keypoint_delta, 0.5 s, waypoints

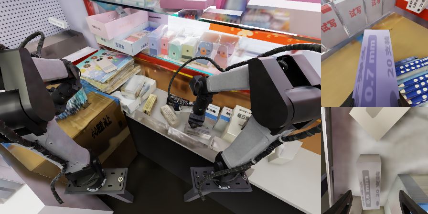R 177 536 365, -2 100 3, 30 -2 95, 70. L -459 411 323, -78 58 -23, -28 2 96, 42. Camera 624, 1 76 65, 100 -1 0

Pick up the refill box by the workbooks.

R502504494505498495501504487 L430446591543494619471498649
